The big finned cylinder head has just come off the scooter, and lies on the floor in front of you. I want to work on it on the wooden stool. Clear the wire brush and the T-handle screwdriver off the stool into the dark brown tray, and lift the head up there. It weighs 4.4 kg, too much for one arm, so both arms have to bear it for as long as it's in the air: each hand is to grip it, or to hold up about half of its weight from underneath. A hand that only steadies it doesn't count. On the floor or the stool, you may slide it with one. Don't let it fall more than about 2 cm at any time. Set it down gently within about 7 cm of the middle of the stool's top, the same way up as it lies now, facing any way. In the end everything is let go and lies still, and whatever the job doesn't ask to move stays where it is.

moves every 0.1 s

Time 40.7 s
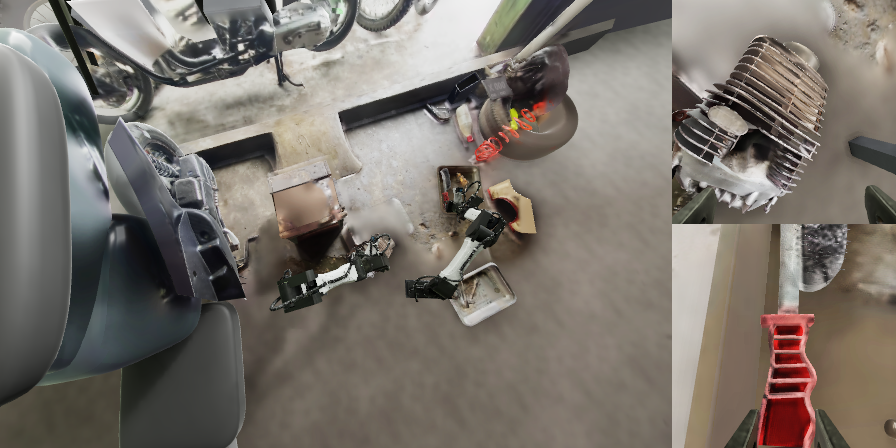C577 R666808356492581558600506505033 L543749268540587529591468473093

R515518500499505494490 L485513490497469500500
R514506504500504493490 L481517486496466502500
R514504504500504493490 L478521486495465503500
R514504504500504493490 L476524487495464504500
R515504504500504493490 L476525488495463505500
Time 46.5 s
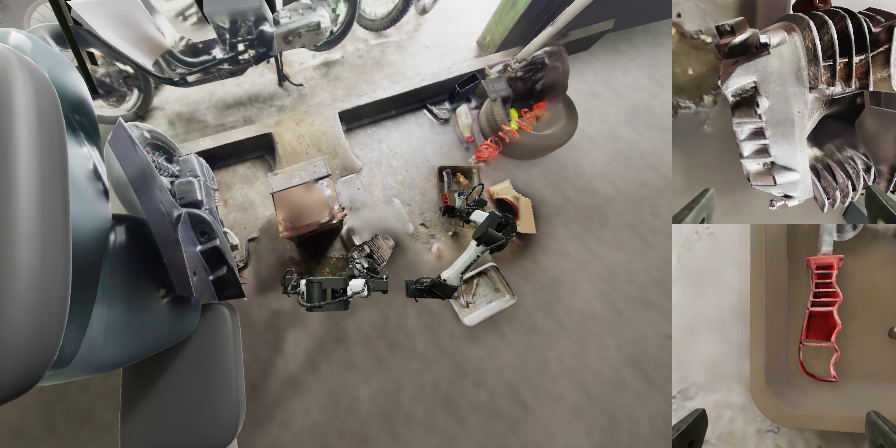C577 R659796341487588546599516496094 L532771254511593536583471548093

R477452496505505510500
R484457503506504507500
R484458503506503507500
R483458503506503507500
R478457498506504509500
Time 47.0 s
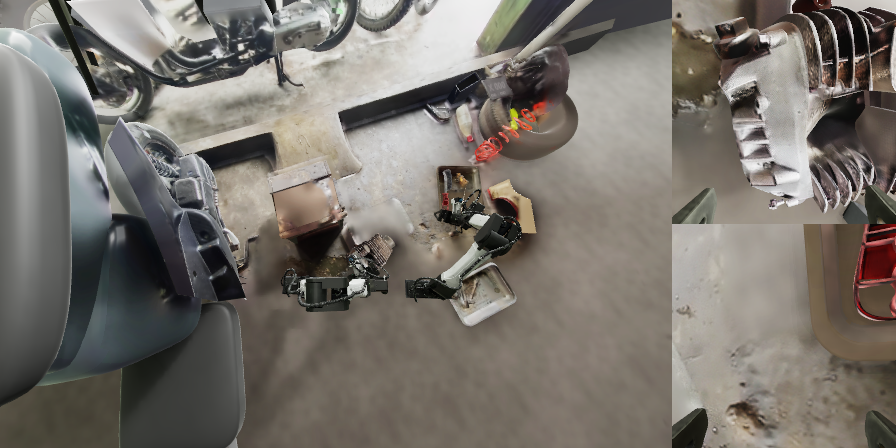C577 R647793331475588540594532488094 L532771254511593536583471548093

R484458505507503506500
R484460504507503506500
R482462503506504507500
R477462497505504509500
R484464504506503507500
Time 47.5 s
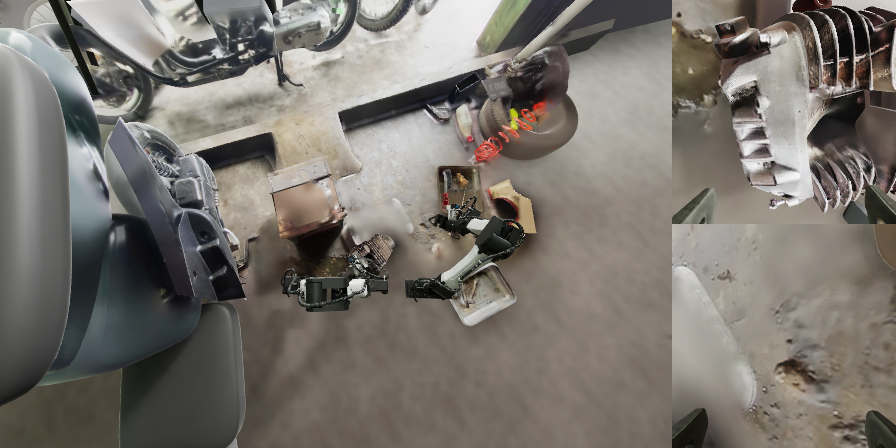C577 R636790321464586536587545480094 L532771254511593536583471548093

R484465503506503507500
R482466501506504508500
R476466494505504510500
R482468501506503507500
R482469502506503508500
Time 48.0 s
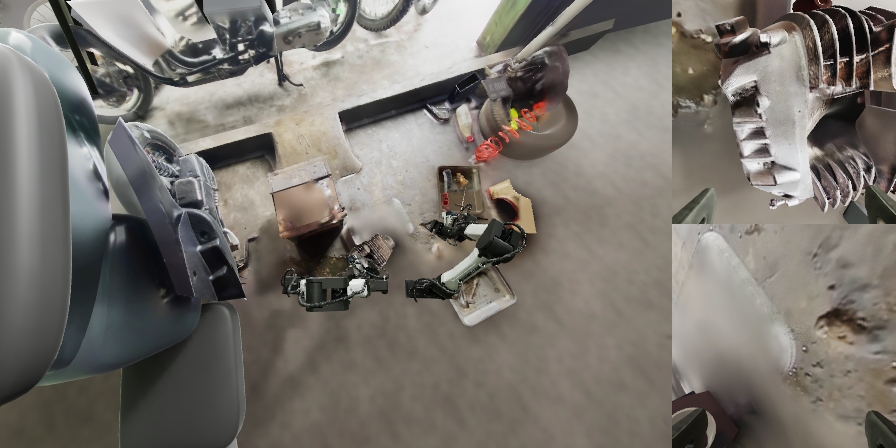C577 R625787311453582533578556473094 L532771254511593536583471548093

R481470501506504508500
R476470495505504510500
R482472501506503507500
R483473503506503508500
R481474501506504508500
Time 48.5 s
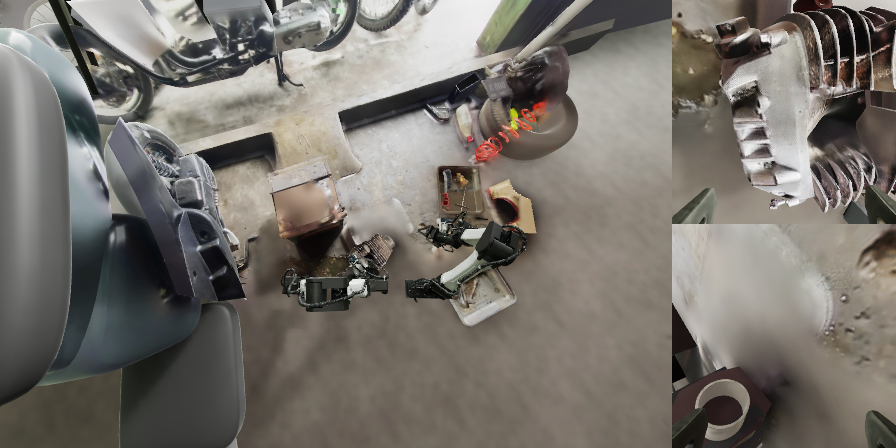C577 R614784301442576530567565464094 L532771254511593536583471548093

R476474495505504510500
R483476501507503507500
R485477504508504507500
R484477504508504508500
R478477498507504510500
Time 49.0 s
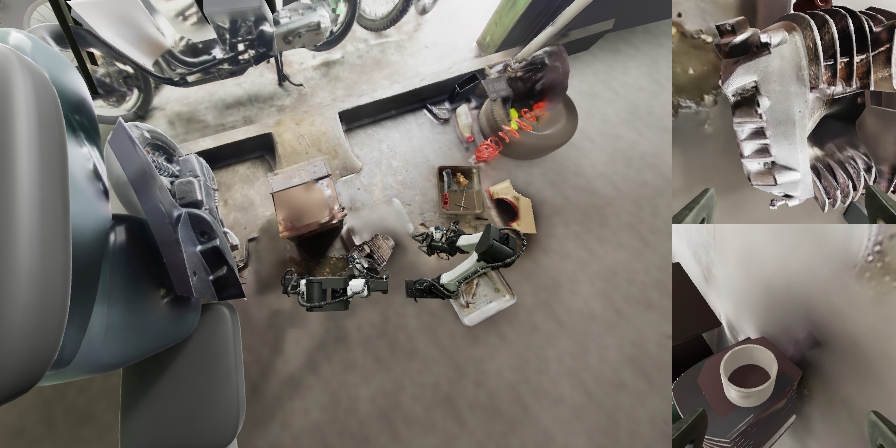C577 R604782291433569527555571456094 L532771254511593536583471548093

R484480504508503507500
R483482504508504507500
R483484506509504506500
R481486504509504506500
R485487507509504505500
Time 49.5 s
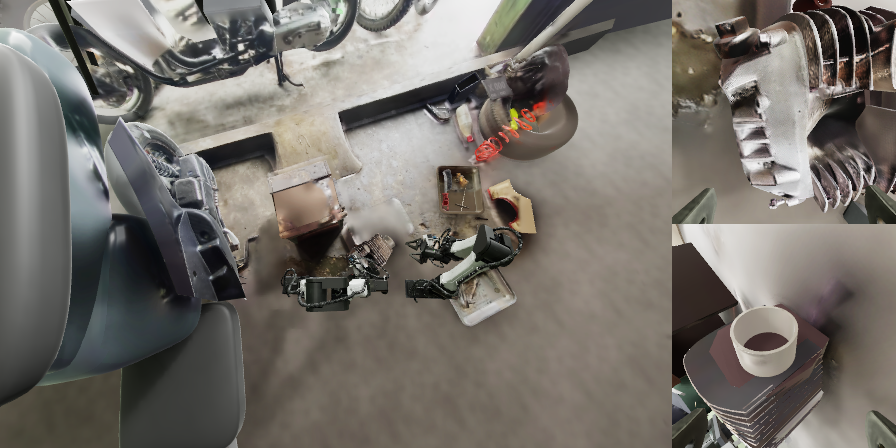C577 R592780281424560526542575448094 L532771254511593536583471548093

R489492515510503503500
R493496520511503501500
R494499522512502500500
R496499521511502499500
R496498519510502499500
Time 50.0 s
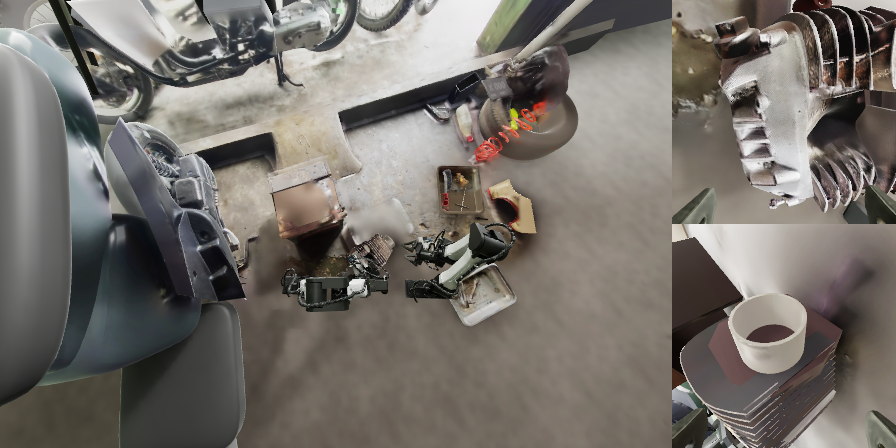C577 R586781280423557528538576448094 L532771254511593536583471548093

R498498520510501499500
R498498520510501499500
R498497519510501500500
R498496518510501500500
R500495519510501500500
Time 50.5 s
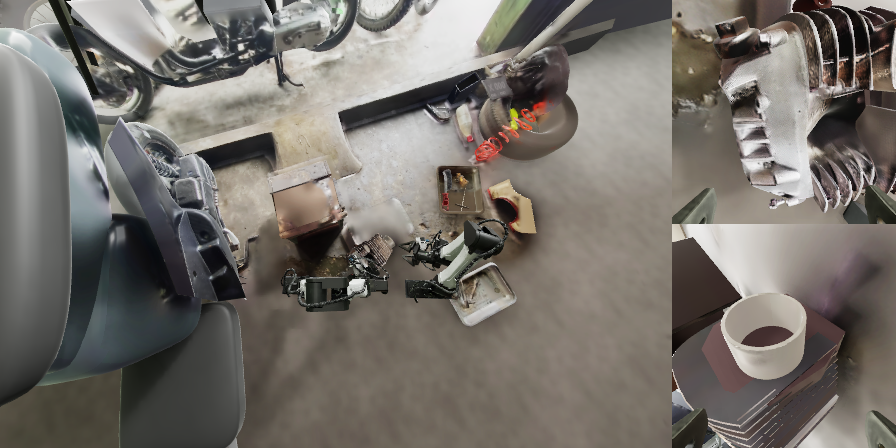C577 R584783280423557528537576447094 L532771254511593536583471548093

R502493519511500499500
R503492519511500499500
R502492518510499499500
R502492517509499499500
R502492516509499499500
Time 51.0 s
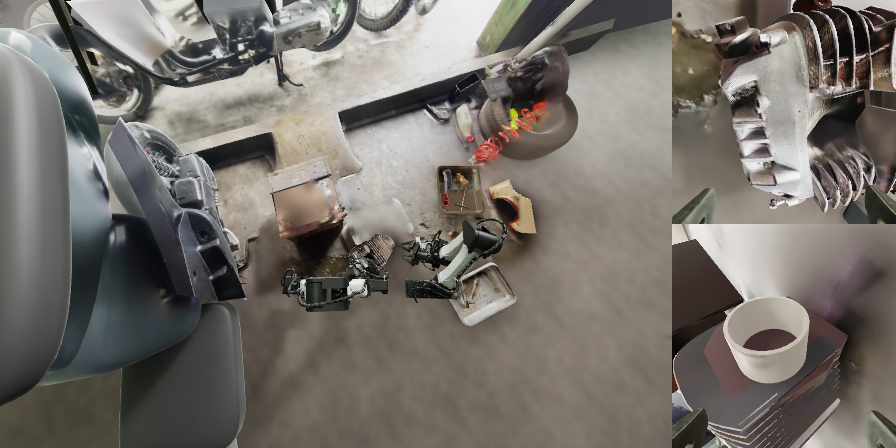C577 R584783281423557529537577448094 L532771254511593536583471548093

R503493516509500499500
R503494514508500499500
R503495511506500499500
R502496507504500499500
R501498504
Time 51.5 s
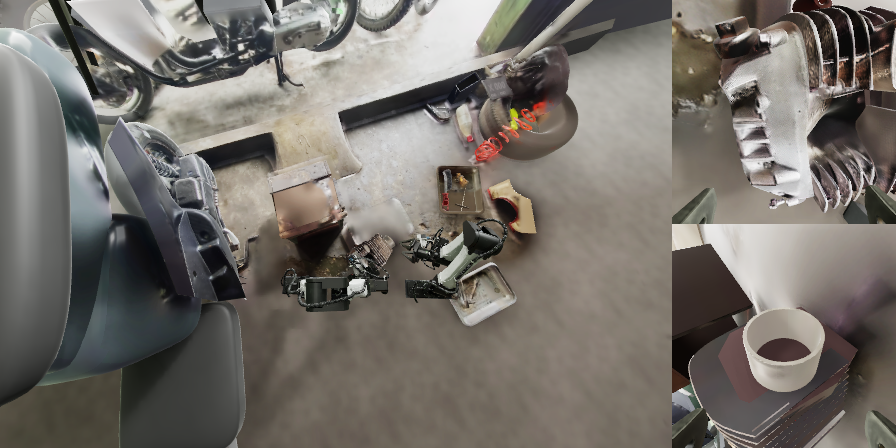C577 R584781284423555534537580454094 L532771254511593536583471548093

hold
hold
hold
hold
R493505502 L500505501
R486509504 L501511502499499499500
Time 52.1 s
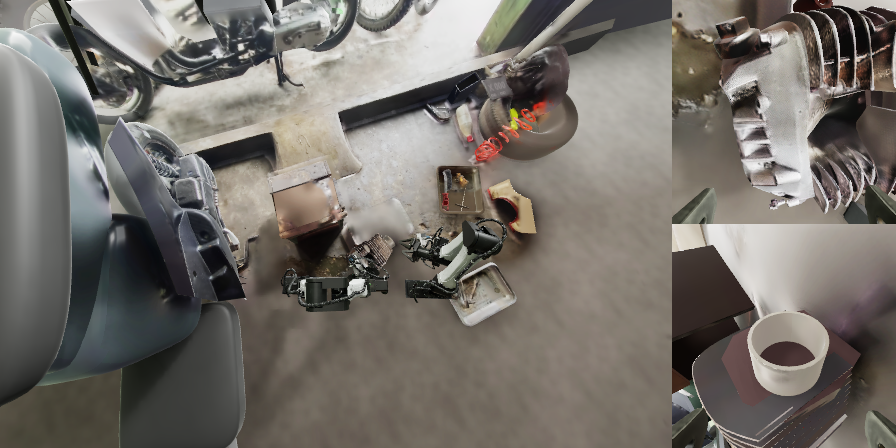C577 R583781285423554534538581456094 L532772254510593536583472548093

R481513505499499500500 L501516503
R481517504497501500500 L504517504
R484517508498503499500 L504520505500498496500
R486518511499504498500 L503524505500498496500
R488518514500505497500 L501527505500498496500
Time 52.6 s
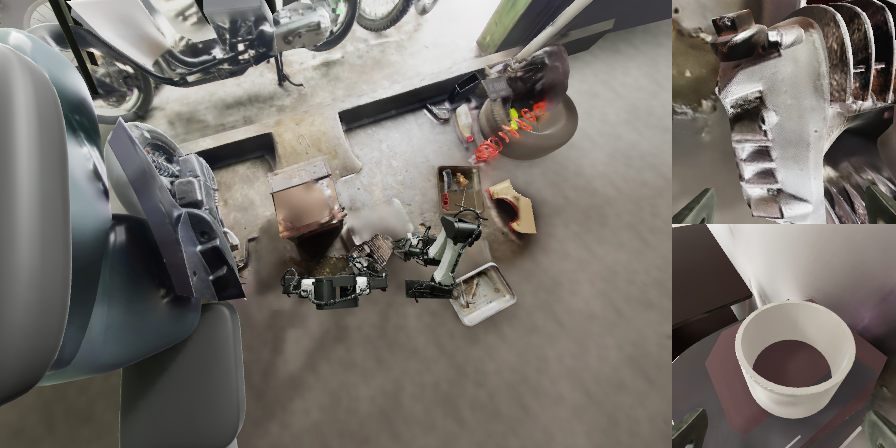C577 R573785285420553528537581455094 L532779255509593535582473551093

R490518517501505496500 L499527505500498496500
R496514516502505496500 L500518504500499496500
R497513515502505496500 L501514503500499495500
R498514512501505496500 L502511503500499495500
R496515509500505496500 L499512502500499497500
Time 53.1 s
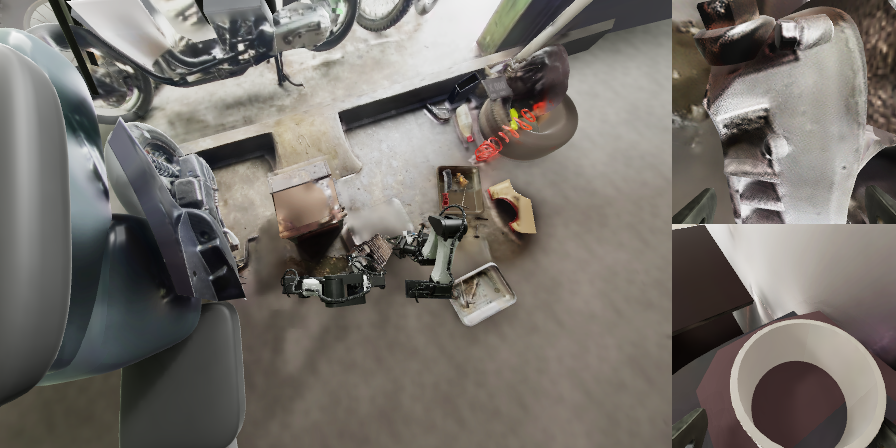C577 R568788289420552530537582456094 L532785257510593536581472552093

R499513507500504496500 L497510502
R500512507500505496500 L497508501
R501512508501505496500 L498506501
R499514508501504496500 L497507501
R498514508501503497500 L496507501
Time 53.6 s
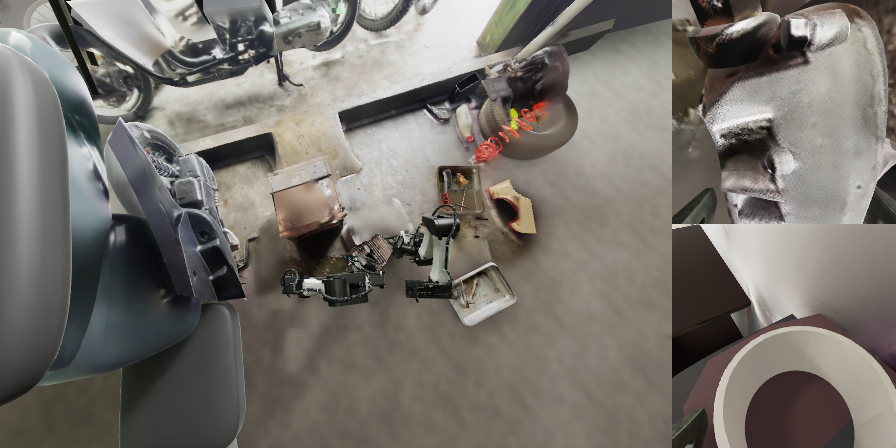C577 R566790290420553530537581455094 L532787257510593536580471552093

R499513508501504496500 L496507501
R501511506501504496500 L496506500
R503509505501504496500 L496505500
R505509505501504497500 L496504499
R505508504501503497500 L496504499
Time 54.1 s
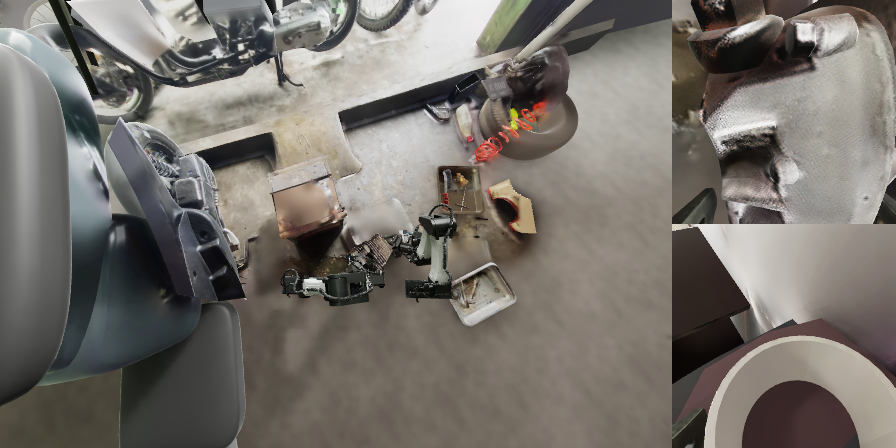C577 R565792291421553530537581454094 L532788258509593536580472553093

R505508504501503497500 L496504499
R505508503501503497500 L497504499
R504507503501503497500 L498502500
R504505502501502498500
R502502502
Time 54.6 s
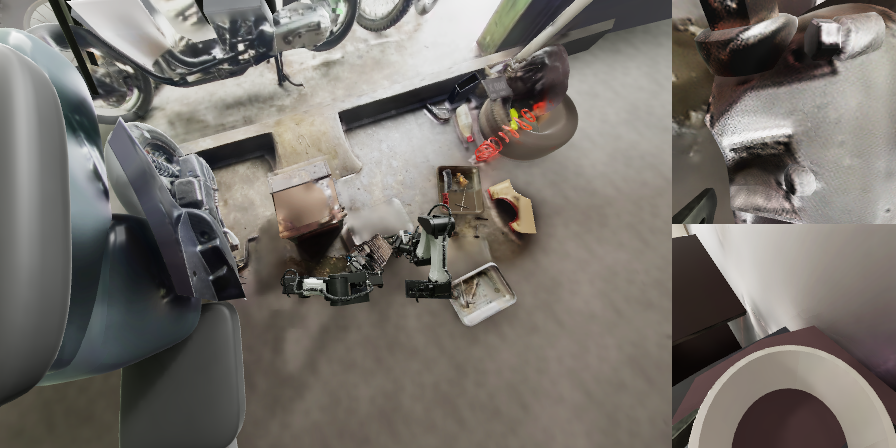C577 R565793291422554532537581454094 L531789257511593535580471553093

R501501502
hold
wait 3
L500503501
L500507502
L500507502
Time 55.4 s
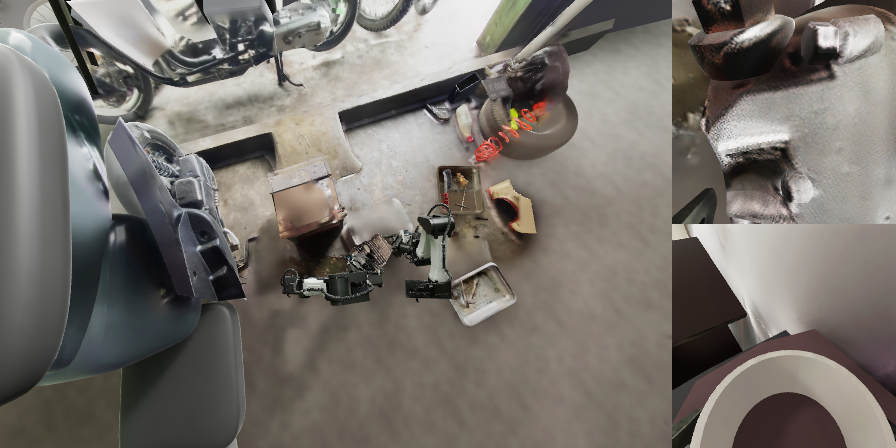C577 R565794292423554533537581454094 L531790258511593536580471553093

L500509502
L502509502
L501509502
L500510502
L499513502
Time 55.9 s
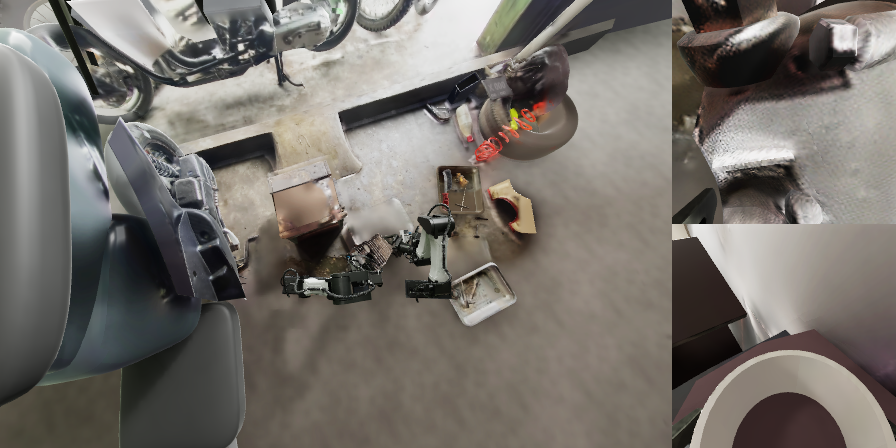C577 R565794292423554533537581454094 L531791258512593536580470552093

L498512502
L498513503
L498514503
R500500499499500500460 L498514503499500501460
R500500499499500500460 L497513502499499502460
